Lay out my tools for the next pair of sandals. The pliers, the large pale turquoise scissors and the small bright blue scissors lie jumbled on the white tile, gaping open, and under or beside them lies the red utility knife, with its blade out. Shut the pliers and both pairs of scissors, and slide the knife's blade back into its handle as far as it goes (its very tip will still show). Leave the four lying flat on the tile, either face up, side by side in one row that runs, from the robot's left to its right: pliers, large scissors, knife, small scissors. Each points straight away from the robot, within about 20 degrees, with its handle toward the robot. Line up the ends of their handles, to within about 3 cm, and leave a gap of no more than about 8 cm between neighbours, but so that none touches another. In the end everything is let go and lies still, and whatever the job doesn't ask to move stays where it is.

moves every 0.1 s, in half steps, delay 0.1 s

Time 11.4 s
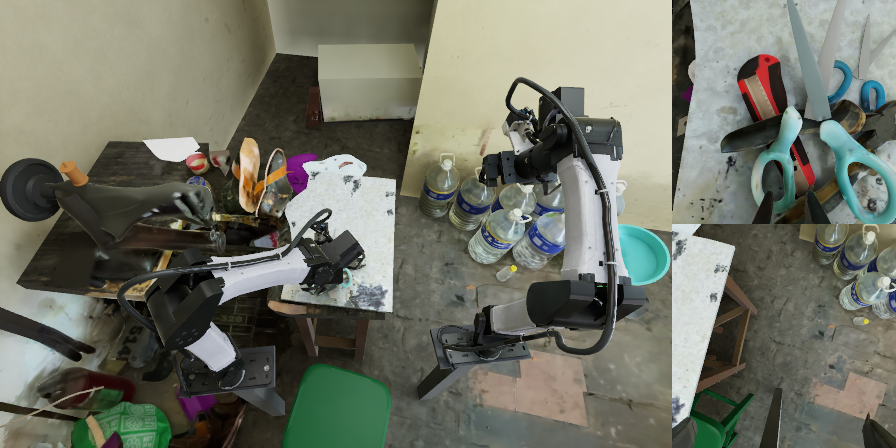C556 R590648379494587548599501511092 L488709354496588548600504502016

L491532496
L494526498
L496522499
L496520499
L497520501
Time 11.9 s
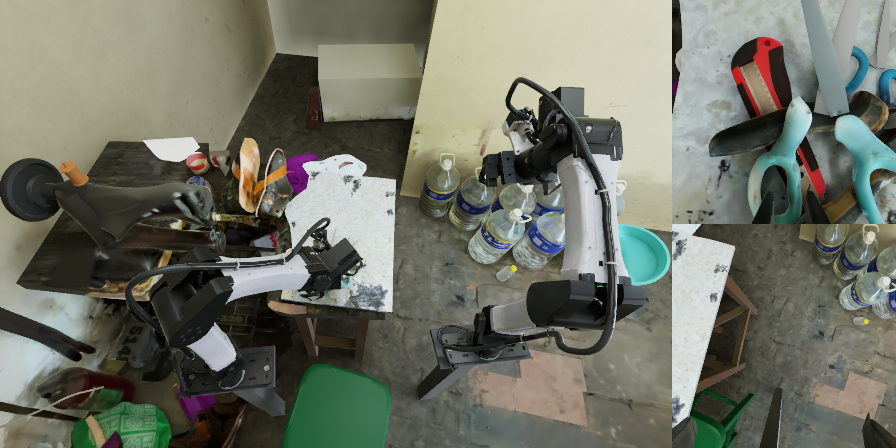C556 R590648379494587548599501511092 L487715353496588547600504502016

L497516501
L499516504
L503514507
L501510506
L499504504
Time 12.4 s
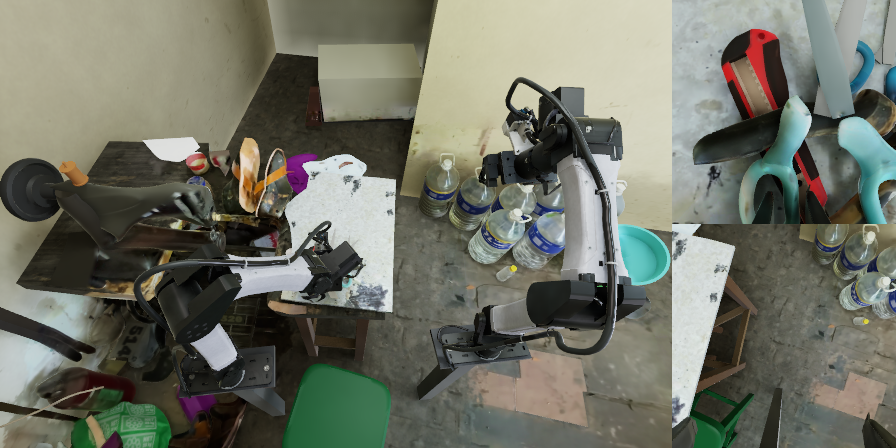C556 R590648379494587548599501511092 L488719353495588547600504502016

L499500504
L499500504
hold
hold
hold
